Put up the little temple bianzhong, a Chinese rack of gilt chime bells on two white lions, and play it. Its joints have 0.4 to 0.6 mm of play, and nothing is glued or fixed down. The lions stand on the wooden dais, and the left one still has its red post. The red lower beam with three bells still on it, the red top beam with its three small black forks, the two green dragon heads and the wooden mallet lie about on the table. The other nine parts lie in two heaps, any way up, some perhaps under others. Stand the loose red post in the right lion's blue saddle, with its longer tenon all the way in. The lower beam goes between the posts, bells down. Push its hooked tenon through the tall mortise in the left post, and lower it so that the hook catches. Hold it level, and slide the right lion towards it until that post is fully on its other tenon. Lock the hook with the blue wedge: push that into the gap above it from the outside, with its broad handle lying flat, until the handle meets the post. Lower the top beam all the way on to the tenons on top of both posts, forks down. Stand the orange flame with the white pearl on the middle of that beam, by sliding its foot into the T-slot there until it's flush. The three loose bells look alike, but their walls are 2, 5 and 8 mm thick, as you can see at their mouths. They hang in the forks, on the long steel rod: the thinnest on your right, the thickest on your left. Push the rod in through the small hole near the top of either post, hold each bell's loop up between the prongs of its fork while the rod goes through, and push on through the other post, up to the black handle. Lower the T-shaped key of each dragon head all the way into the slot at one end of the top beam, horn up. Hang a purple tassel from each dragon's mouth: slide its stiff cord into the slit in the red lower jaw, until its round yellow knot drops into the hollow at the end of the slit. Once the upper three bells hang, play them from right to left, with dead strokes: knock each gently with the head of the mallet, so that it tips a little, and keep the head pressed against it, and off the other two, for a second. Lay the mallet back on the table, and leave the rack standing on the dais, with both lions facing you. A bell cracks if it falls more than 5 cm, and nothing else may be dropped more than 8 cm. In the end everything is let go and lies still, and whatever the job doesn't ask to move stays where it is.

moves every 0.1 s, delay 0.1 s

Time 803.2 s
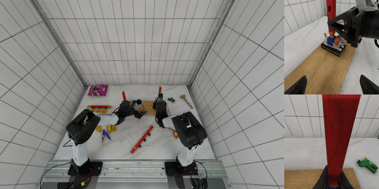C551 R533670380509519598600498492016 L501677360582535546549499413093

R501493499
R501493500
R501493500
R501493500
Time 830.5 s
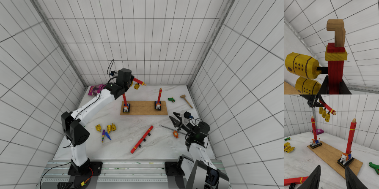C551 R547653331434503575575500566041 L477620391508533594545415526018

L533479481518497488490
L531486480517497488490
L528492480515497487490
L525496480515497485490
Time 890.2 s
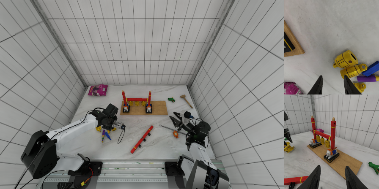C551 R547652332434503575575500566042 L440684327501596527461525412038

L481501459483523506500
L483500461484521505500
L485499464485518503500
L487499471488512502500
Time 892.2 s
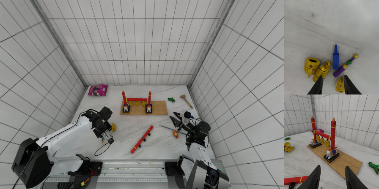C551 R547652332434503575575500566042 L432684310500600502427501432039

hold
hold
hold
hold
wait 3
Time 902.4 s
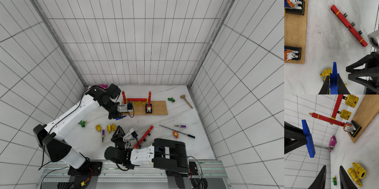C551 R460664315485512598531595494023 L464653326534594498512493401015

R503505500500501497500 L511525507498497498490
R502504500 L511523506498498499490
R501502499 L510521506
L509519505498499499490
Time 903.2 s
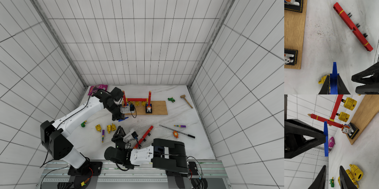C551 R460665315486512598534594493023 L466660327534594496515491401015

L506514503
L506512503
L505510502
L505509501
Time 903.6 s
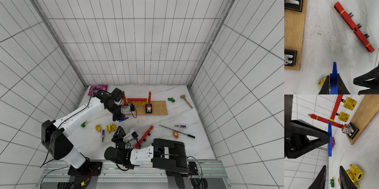C551 R460665315486512598534594493023 L466662327535594497515491402015

L504510501
L504510501
L504508501
L503504501
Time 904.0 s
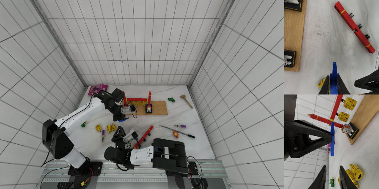C551 R460665315486512598533594493023 L467664328534594495515489402015

L502501500
hold
hold
hold
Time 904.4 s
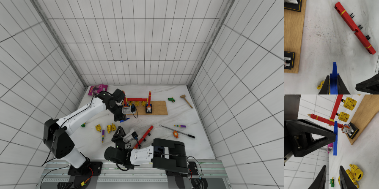C551 R460665315486512598534594493023 L467664328535594495515489402015

hold
R500501506
R500502511500501499500
R499503513
R498503513
R495504511
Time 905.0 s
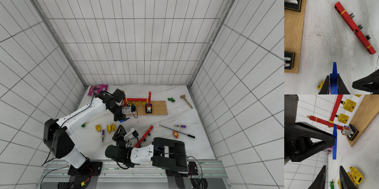C551 R461665318488512598533594493023 L467664328535594495515489402015

R494504510
R494504508
R494503508
R493502509
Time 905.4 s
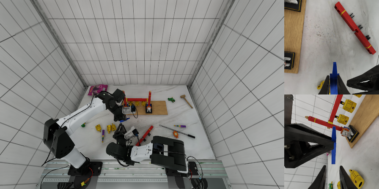C551 R461666320487512598534594492023 L467664328535594495515489402015

R493502508
R493501506
R493500503
R493499502
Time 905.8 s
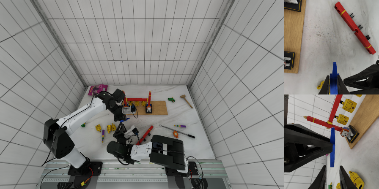C551 R461666322487513598535593492023 L467664328535594495515489402015

R493499502
R493500502
R495500502
R497500502
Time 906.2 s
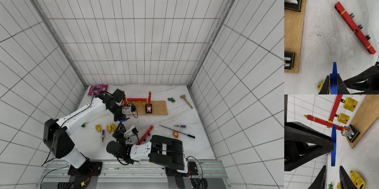C551 R460666322487512598535594493023 L467664328535594495515489402015

hold
hold
hold
R500500501
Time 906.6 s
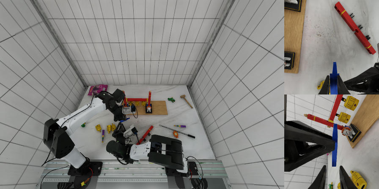C551 R460666322487512598534594493023 L467664328535594495515489402015

R500501502
R500501504
R499501504
R499500504
R499500504
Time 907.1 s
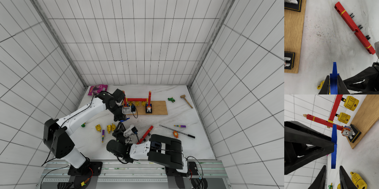C551 R460667323487512598535594493023 L467664328535594495515489402015

R499500504
R499500504
R498500505
R498500507
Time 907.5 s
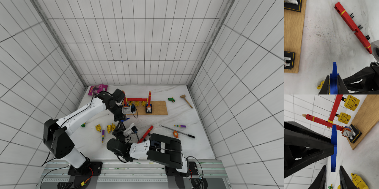C551 R459667325487512598535594493023 L467664328535594496515490402015

R498500508
R498501509
R498501507
R498500504
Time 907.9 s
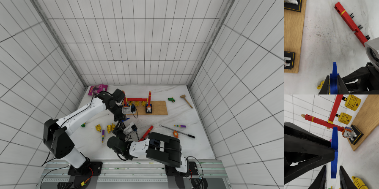C551 R459667328487512598535594493023 L467664328535594496515490402015

hold
hold
hold
hold
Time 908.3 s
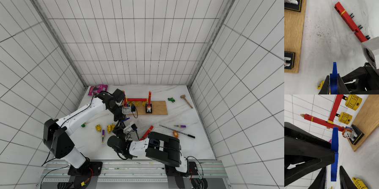C551 R459667328487512598535594493023 L467664328535594496515490402015

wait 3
R500500500500500500477
R500500500500500500478
R500500500500500500492
R500500500500500500494
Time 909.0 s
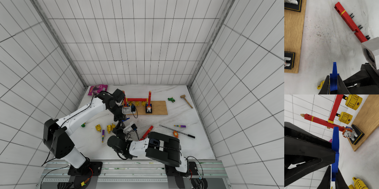C551 R459667328487512598534594493007 L467664328535594496515490402015

R500500500500500500494
R500500500500500500494
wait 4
L500500500499500500515
L500500501499500500515
L500500501500500500513
hold
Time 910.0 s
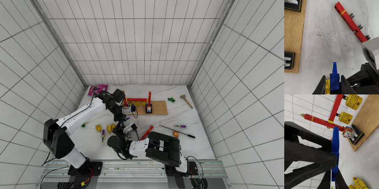C551 R459667328487512598534594493007 L467664328535594495515489402029

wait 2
L496489502
L491479503
L488469504
L486466503
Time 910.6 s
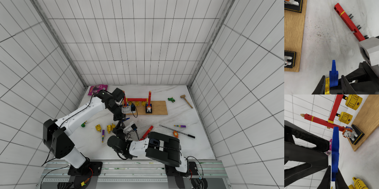C551 R459667328487512598534594493007 L467659329535593497516490402029

L488477499
L492490496
L495499495497501501500
L497500497
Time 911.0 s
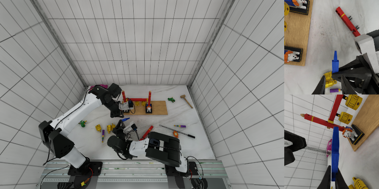C551 R459667328487512598534594493007 L464654329535594496516490402029

hold
hold
hold
hold
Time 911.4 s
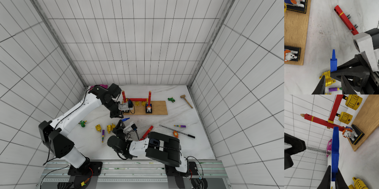C551 R459667328487512598534594493007 L464654328535594495516489402029

hold
hold
hold
L491493507500496497500
L482487512500493494500
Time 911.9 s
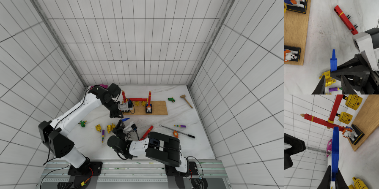C551 R459667328487512598534594493007 L463653329536593495516489402029

L472489519501488489500
L469492521502486486500
L467496518504485483500
L469499519505485482500
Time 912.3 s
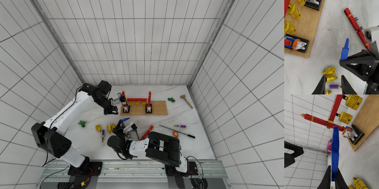C551 R459667328487512598534594493007 L451651335546589502532486406029

R491496511501501503494 L473500517506487483500
R481492522502503506494 L478498516508490485500
R474490530502504508494 L481498514508491486500
R474490534502505509494 L480497512509492487500
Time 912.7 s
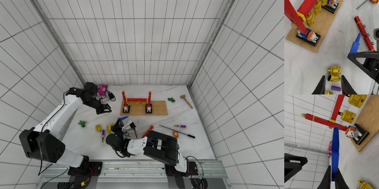C551 R453664335490509599527596494007 L440652340557580515546484412029

R476491534502504508494 L478497511509491487500
R477492534502504508494 L477497510510491487500
R480495536502504507494 L477497508510491488500
R481496537502504507494 L477496507511492488500
